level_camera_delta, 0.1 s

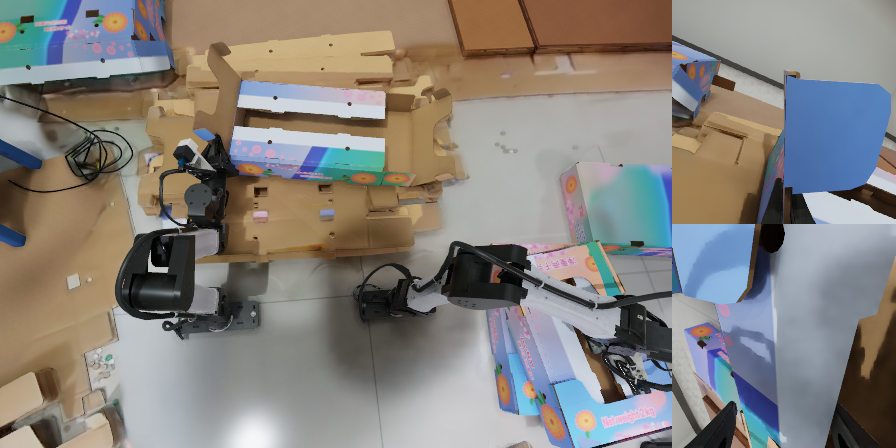R 621 823 83, 57 81 15, -80 58 -16, 64. L -266 785 518, -1 -16 99, 91 -41 -6, 3. Camera 1017, 3 93 36, 100 -3 0

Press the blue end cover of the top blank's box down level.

R502489497499502500501 L500500500500500500497
